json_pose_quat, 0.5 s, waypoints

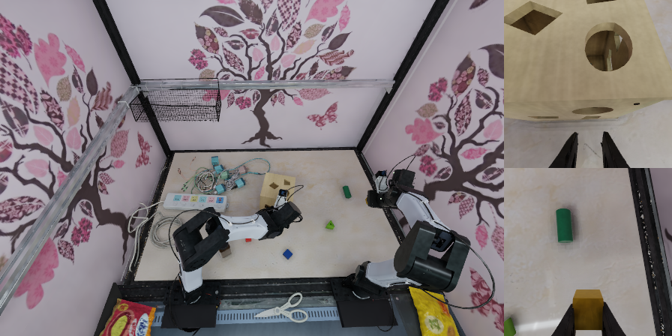R 311 -432 126, 49 -7 -87, -14 -99 0, 25. L 289 -35 94, 71 -22 -67, -29 -96 0, 25. Camera -139 85 884, 65 -1 -76, -2 -100 -1
{"right": {"position": [0.311, -0.432, 0.126], "rotation": [0.018, 0.964, -0.069, 0.255], "gripper": 0.025}, "left": {"position": [0.289, -0.035, 0.094], "rotation": [0.060, 0.903, -0.134, 0.404], "gripper": 0.025}}

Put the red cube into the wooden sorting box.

{"right": {"position": [0.326, -0.326, 0.147], "rotation": [-0.022, 0.967, 0.076, 0.244], "gripper": 0.000}, "left": {"position": [0.228, 0.047, 0.088], "rotation": [0.022, 0.948, -0.026, 0.317], "gripper": 0.061}}
